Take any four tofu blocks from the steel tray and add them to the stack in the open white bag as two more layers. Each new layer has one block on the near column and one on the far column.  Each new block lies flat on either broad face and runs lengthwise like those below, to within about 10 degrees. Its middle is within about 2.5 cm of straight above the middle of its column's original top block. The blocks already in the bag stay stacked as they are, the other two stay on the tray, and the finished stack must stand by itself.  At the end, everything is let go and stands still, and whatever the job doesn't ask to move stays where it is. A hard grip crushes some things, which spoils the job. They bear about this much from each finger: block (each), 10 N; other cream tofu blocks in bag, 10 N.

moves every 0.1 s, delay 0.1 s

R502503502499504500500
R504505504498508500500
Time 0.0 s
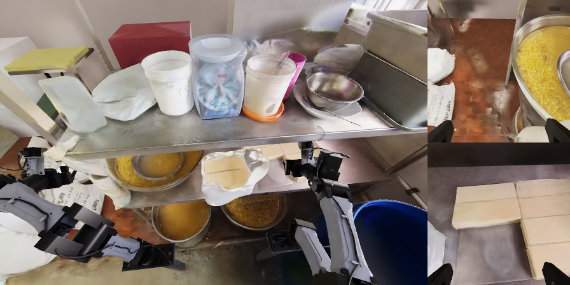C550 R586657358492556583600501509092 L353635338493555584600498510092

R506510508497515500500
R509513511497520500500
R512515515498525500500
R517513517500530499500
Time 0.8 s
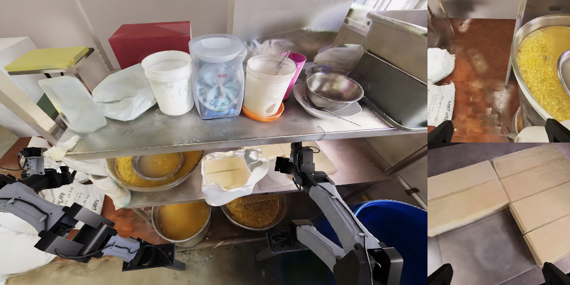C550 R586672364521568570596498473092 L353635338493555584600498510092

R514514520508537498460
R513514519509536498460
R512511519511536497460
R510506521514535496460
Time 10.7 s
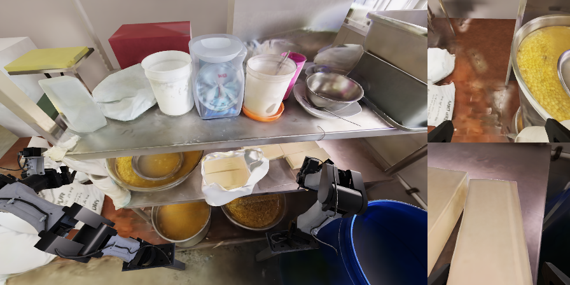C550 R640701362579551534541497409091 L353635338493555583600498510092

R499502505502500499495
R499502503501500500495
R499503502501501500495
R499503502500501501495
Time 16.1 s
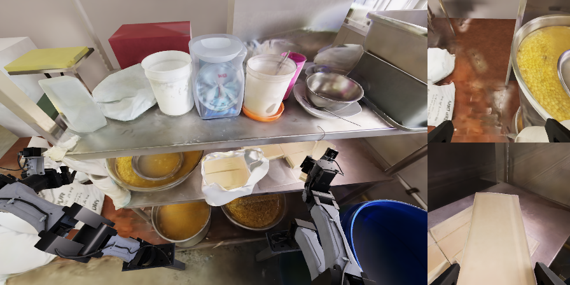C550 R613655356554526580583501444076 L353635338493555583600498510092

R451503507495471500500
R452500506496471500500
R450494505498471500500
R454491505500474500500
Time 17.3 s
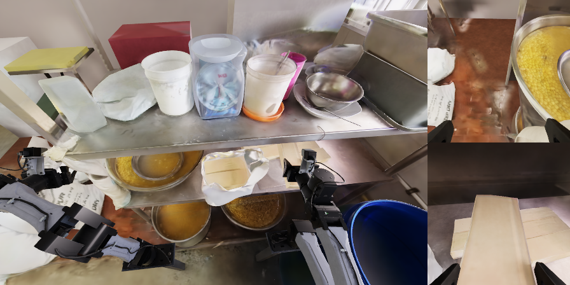C550 R582649353501525597600499499076 L353635338493555583600498510092

R450484497503473501500
R447485495503471501500
R446516496492470499500
R452546501482474497500
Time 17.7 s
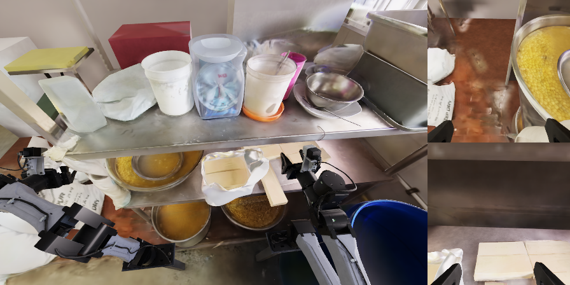C550 R570629349481500598598498519075 L353635338493555583600498510092

R448556502478472496500
R445558502478470495500
R454558503478474495500
R464558503478480495500
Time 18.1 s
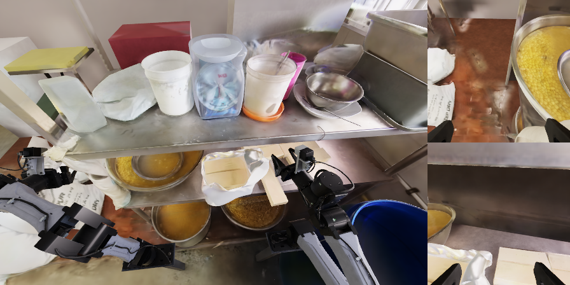C550 R559628348463500593593496537075 L353635338493555583600498510092

R460559501478478494500
R448562500477472493500
R453563501477475492500
R464563501477480492500
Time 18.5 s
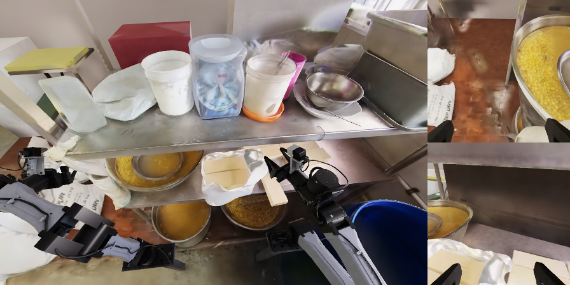C550 R553629347452501588588496548075 L353635338493555583600498510092

R461563498478478492500
R450565496478473491500
R453566497478475491500
R466565497478481491500
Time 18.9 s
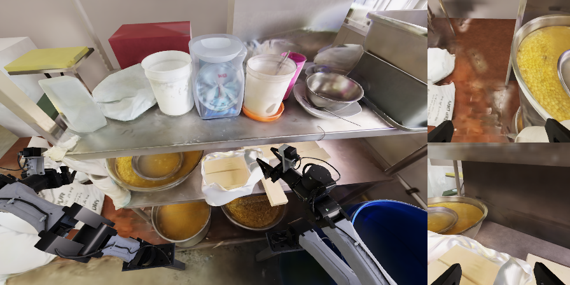C550 R545630347440503580580494560075 L353635338493555583600498510092

R476564496478486491500
R466570497477480489500
R466570497477481489500
R471570497476483490500
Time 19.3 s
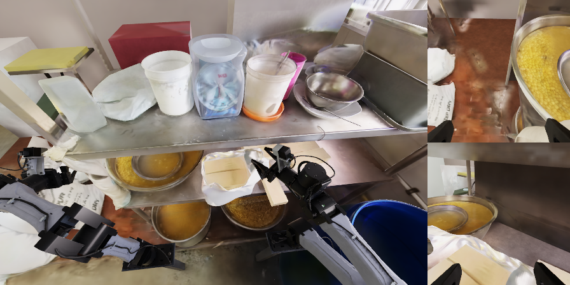C550 R539630347434502575574491566075 L353635338493555583600498510092

R480571497475488490500
R485572497474490490500
R485572497474491490500
R486572498474491490500
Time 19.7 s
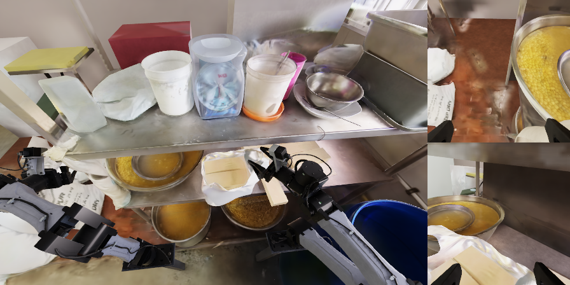C550 R537629346430502571571489570075 L353635338493555583600498510092

R473575498474485489500
R478572499474487489500
R482553493480489492500
R477534489488484494500
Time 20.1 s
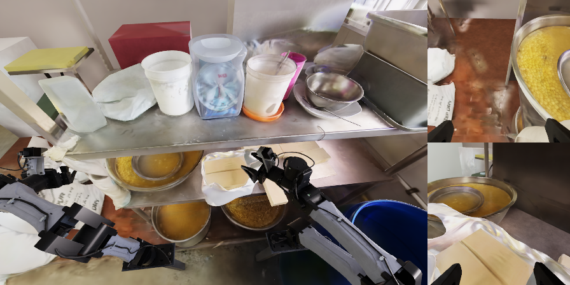C550 R531644349425518564564496577075 L353635338493555583600498510092

R467528488491478494500
R460531493491474493500
R460528497493472493500
R466512500498473496500
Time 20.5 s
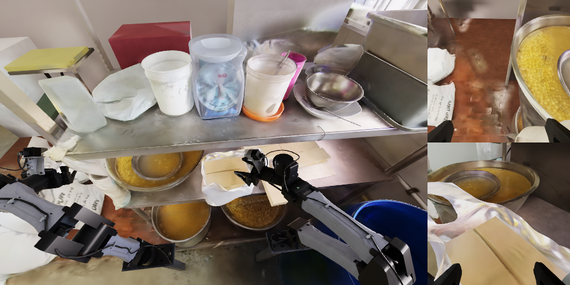C550 R521657350417532545549503587075 L353635338493555583600498510092

R471499501502474498500
R480493498503480500500
R488496500501484500500
R494498502500486499500
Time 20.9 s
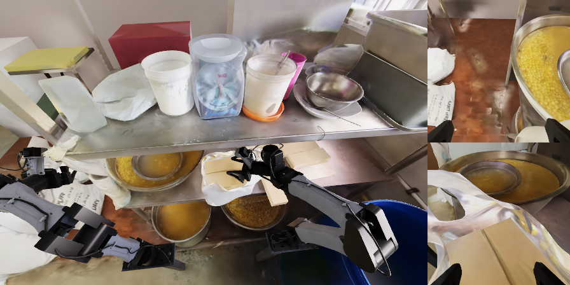C550 R514658352410532531533501594075 L353635338493555583600498510092

R496499504499488499500
R498500504497489499500
R499503500496490498500
R500504500495491498500
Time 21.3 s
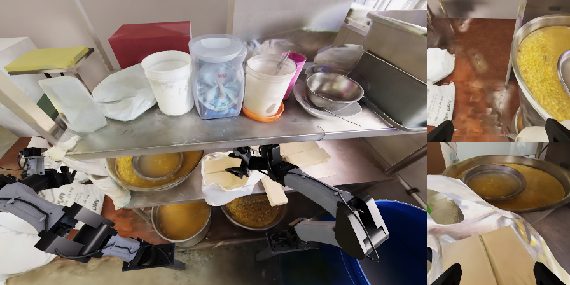C550 R512656356408529525525496597075 L353635338493555583600498510092

R501507497493492497500
R501509496492492497500
R501510496491492497500
R501511496491492497500
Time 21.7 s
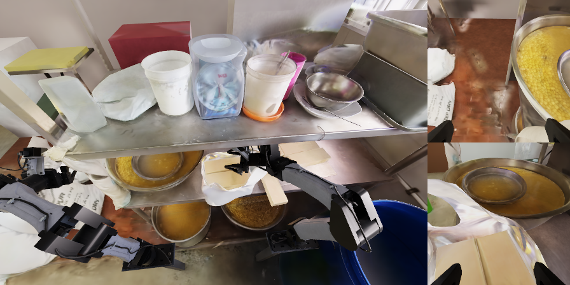C550 R511655359407529522521494598075 L353635338493555583600498510092

R502511494490494497500
R503510491490495497500
R503509490490495497500
R504509490490496497500
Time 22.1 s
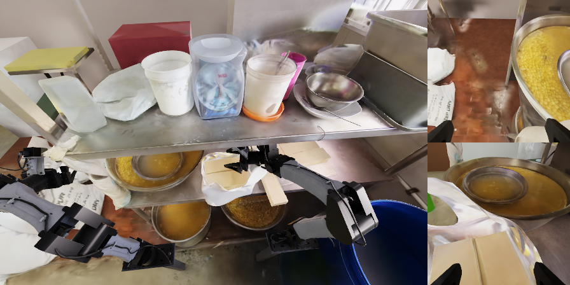C550 R510655360406529520518493598075 L353635338493555583600498510092

R504509490490496498500
R504511490490496498500
R503511491490497498500
R502511491491498497500
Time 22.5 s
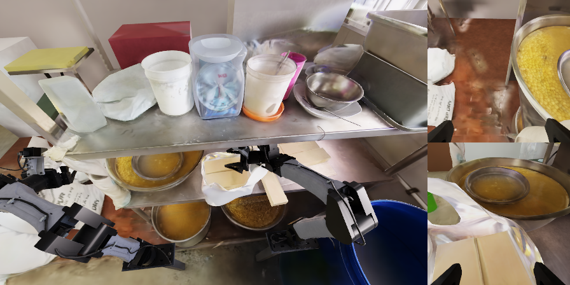C550 R511655360406529517517494598075 L353635338493555583600498510092

R502510492492499497500
R502509494493499498500
R502507496495500498500
R501504498497500499500
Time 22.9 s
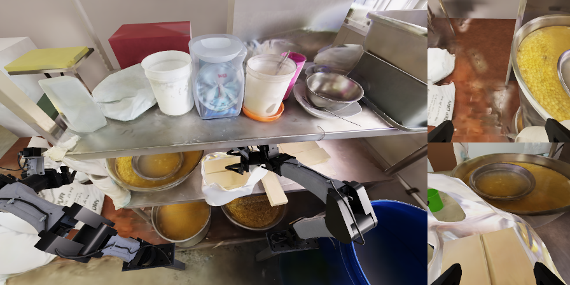C550 R511657358406532514515500599075 L353635338493555583600498510092

R500502499
hold
hold
hold
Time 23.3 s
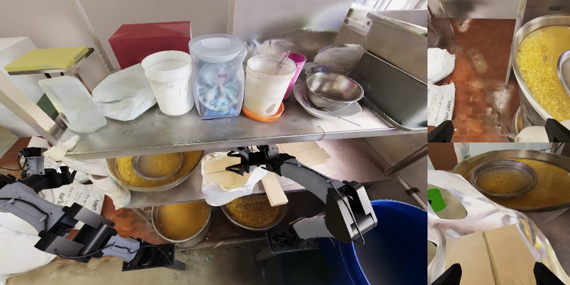C550 R511658357407533513515502599075 L353635338493555583600498510092

R508498495501504501517
R516497490501508501517
R528494482501514502510
R535488478502519502500
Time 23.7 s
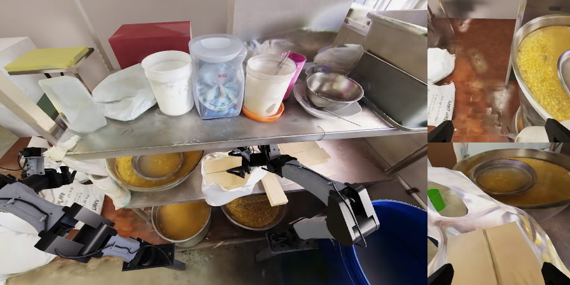C550 R515658355407533517518503598091 L353635338493555583600498510092

R539483479503523503500
R540483482501525502500
R533493488498522501500
R535502489495523501500
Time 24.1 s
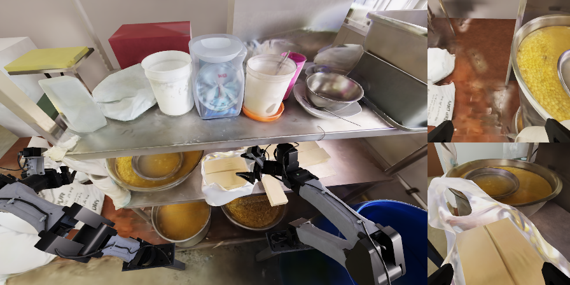C550 R526648348411527537537495593091 L353635338493555583600498510092

R539510489493525500500
R535513491493522500500
R537513491494524500500
R541519492493526499500
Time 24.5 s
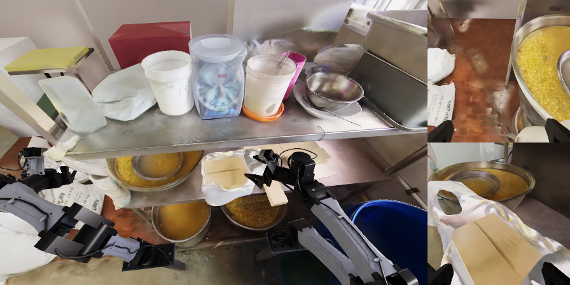C550 R535647345418526551552496585091 L353635338493555583600498510092

R534521494492522499500
R535524496492523499500
R537529497492525499500
R532530500492521499500
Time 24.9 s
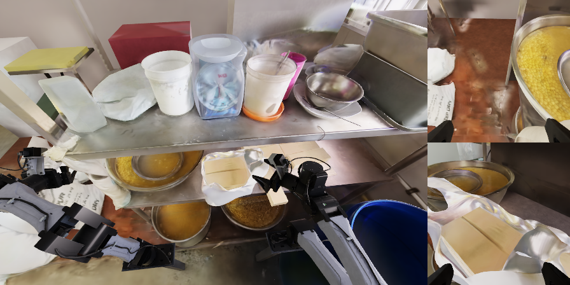C550 R546649342431529567569497572091 L353635338493555583600498510092

R534533500492522499500
R535532502493523498500
R530532502493521499500
R531534504493522498500
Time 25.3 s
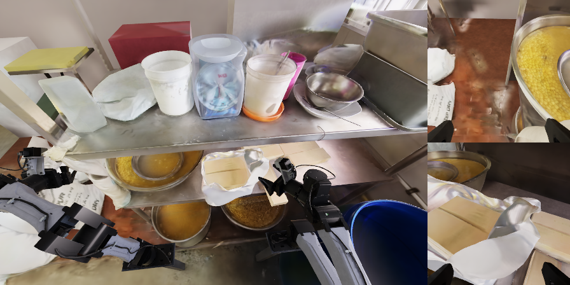C550 R554655342444532576580498560091 L353635338493555583600498510092

R534536506493523498500
R532533507494521498500
R532536509493522498500
R531537511493522498500
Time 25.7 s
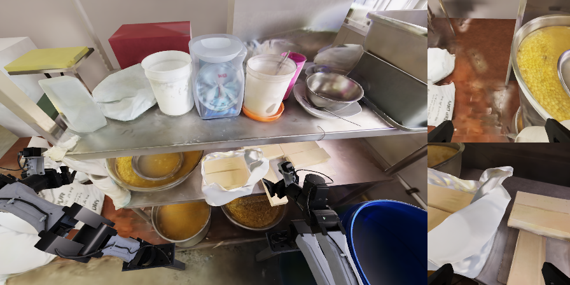C550 R562665343460541582590500544091 L353635338493555583600498510092

R528533511495521499500
R528533516496521499500
R527531520497521499500
R523525520499518499500
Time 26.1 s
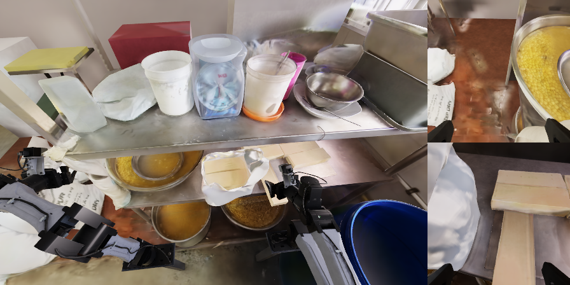C550 R568676345473550582595501531091 L353635338493555583600498510092

R517521520500515498500
R512514519503512499500
R509512519504511499500
R509510516505510499500
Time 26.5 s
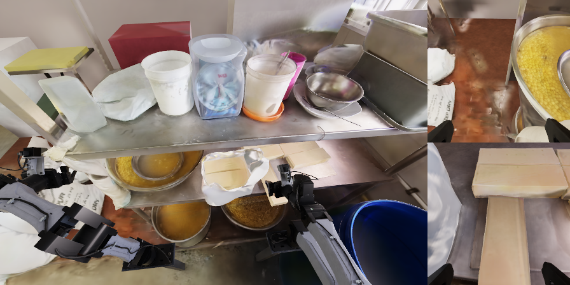C550 R571687349483559579598501520091 L353635338493555583600498510092

R507506514506508499500
R505503512507506500500
R504502511506505500500
R503503510506504500500
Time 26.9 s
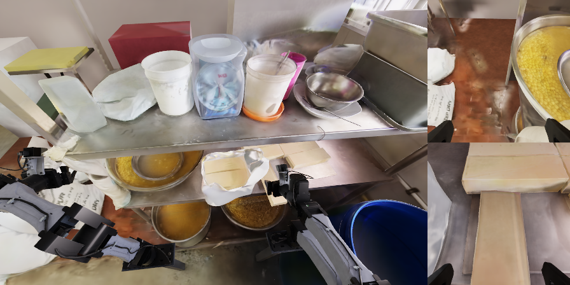C550 R572690351486560579599500517091 L353635338493555583600498510092

R502504509505504500500
R502505508505504500500
R502504507505504500500
R503501507506504500500
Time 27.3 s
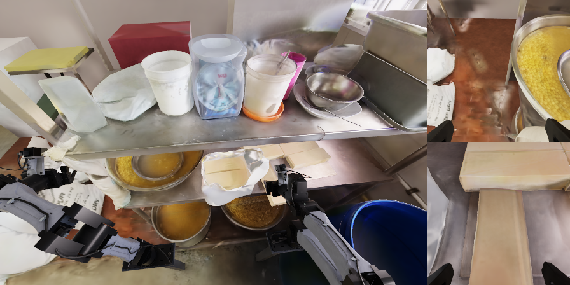C550 R571693352486561578598500517091 L353635338493555583600498510092

R503498506506504500500
R503497505506504500500
R503497505506504500500
R503497504506504500500
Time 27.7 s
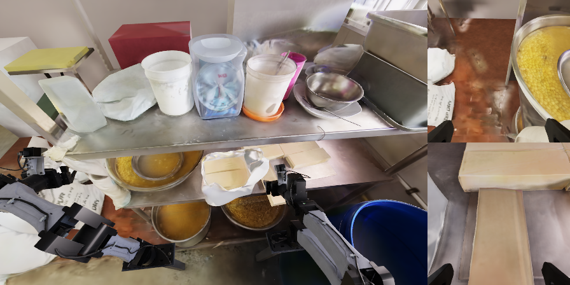C550 R571693352486560579599500517091 L353635338493555583600498510092

R503498504505504500500
R503497504505504500500
R502496504504503500500
R501495503503502500500
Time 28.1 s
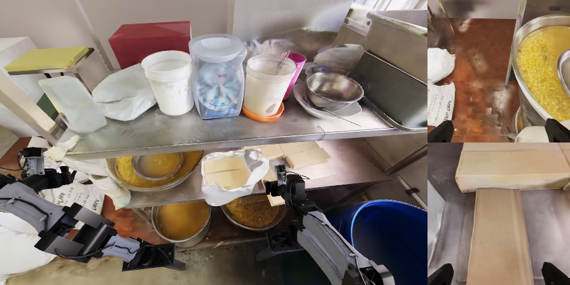C550 R572693353489558580599500514091 L353635338493555583600498510092

R501498502
hold
hold
hold
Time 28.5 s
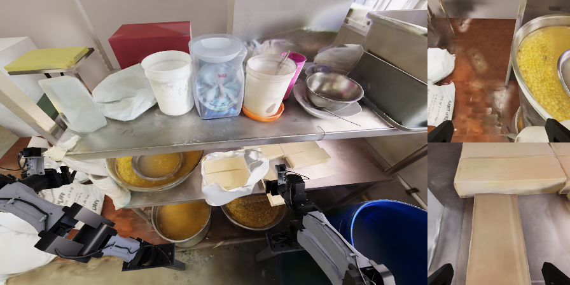C550 R572693354489557582599500513091 L353635338493555583600498510092

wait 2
R500502499500497500500
R500503499500495500500
R500507499500495500500
R498508500500495500500
R496513501501495500500
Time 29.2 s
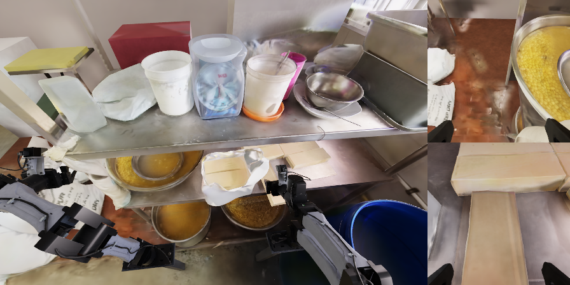C550 R573694353489557581599500513091 L353635338493555583600498510092

R496517501501496500500
R497519502501497499500
R498514504503498499500
R498503507505498499500
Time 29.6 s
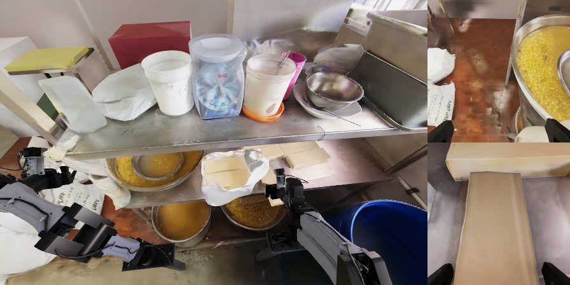C550 R573703352488561578599501515091 L353635338493555583600498510092

R498496507506499499500
R498496504504499500495
R498500501502498500495
R497502499500498500495
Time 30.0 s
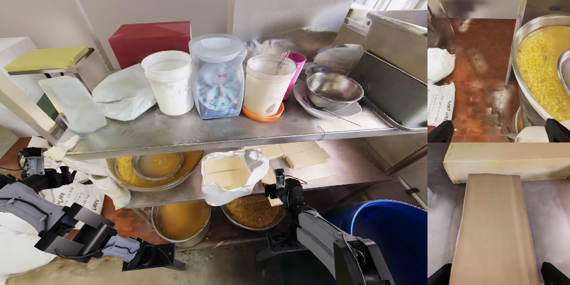C550 R573702354488557581599500514087 L353635338493555583600498510092

R497502499499498500495
R498502499499498500495
R498503498499498500495
R498502498499498500495
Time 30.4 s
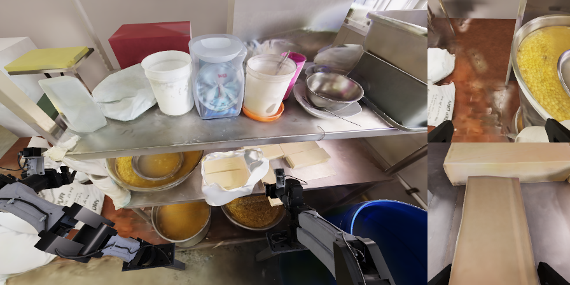C550 R573702354488556582599499514081 L353635338493555583600498510092

R498502498499499500495
R498503498498499500495
R499504498498500501495
R500503498498500500495
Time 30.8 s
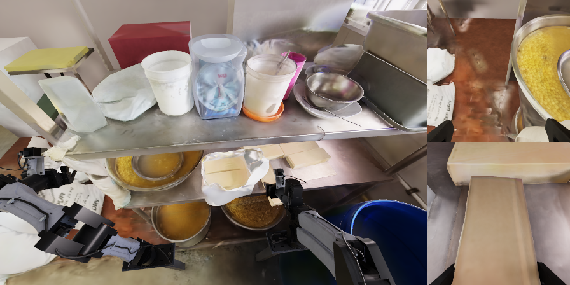C550 R572702354487556582599499516076 L353635338493555583600498510092

R500502498499500500495
R500502498499500500495
R500498498499500500508
R500492498
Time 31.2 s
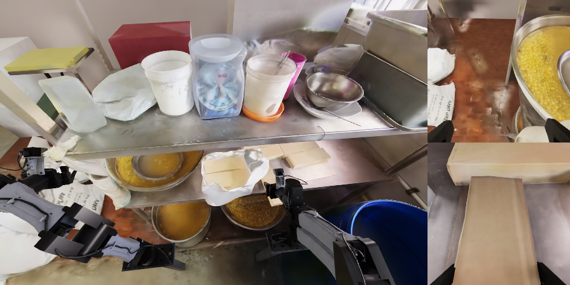C550 R572702354487556582599499516075 L353635338493555583600498510092

R500480498501500501500
R500468500503500501500
R500456503506500501500
R500442509510501502500
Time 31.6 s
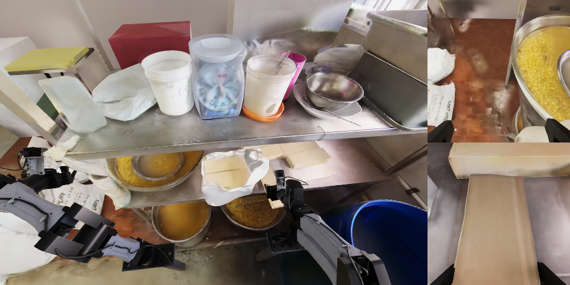C550 R572702350487560579599500517076 L353635338493555583600498510092

R500443515512501502500
R500444520515501502500
R500446524518501502500
R500447525519501502500
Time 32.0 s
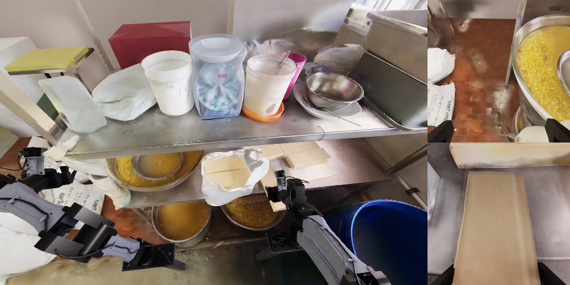C550 R573701347487566574599500517076 L353635338493555583600498510092

R500446526520501502500
R500445526520501502500
R500446526520501502500
R500450525520501501500
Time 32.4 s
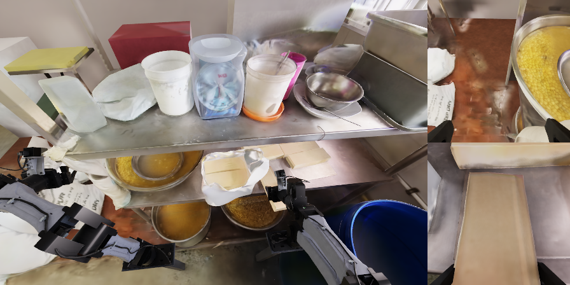C550 R572698348487564576599501517076 L353635338493555583600498510092

R500461521517501501500
R500473516513501501500
R501480513510501500500
R501483511509501500500
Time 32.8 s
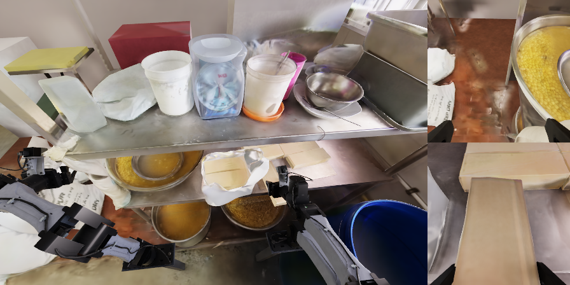C550 R572692351486558580599501516076 L353635338493555583600498510092

R501484510508500500500
R501486509507501500500
R500489507506500500500
R500493505504500500500
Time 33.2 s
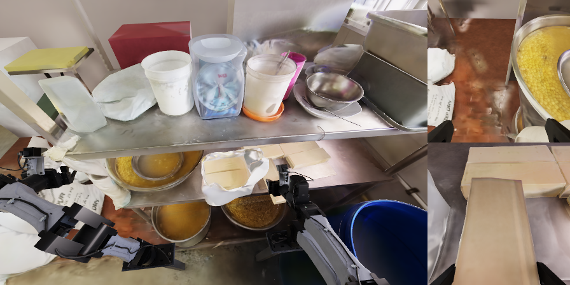C550 R572689352486554583599501516076 L353635338493555583600498510092

R501496503
hold
hold
hold
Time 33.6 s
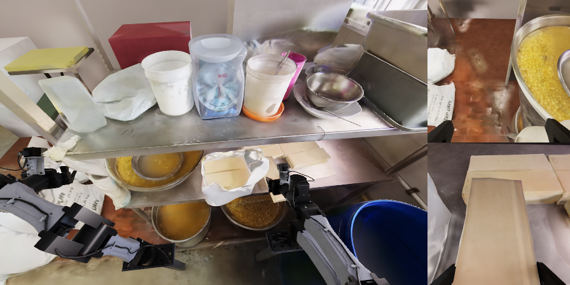C550 R572688353486552584599500516076 L353635338493555583600498510092

R503493497501500499500
R505484495502500500500
R505470491505499500500
R503461486506497500500
R494458480506492500500
R486461475504488500500
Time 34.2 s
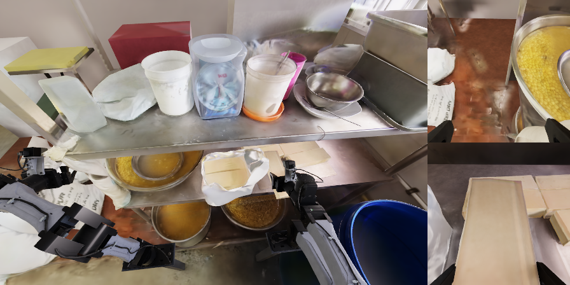C550 R575674353488541590599500514076 L353635338493555583600498510092

R471465470501481500500
R459468468500475501500
R452471470500472501500
R447473473501469501500
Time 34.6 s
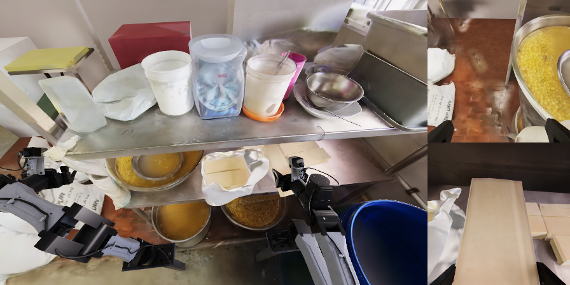C550 R568654347472529591596500529076 L353635338493555583600498510092

R446479477500469501500
R448483482499470501500
R448492488498470499500
R449501494496470498500
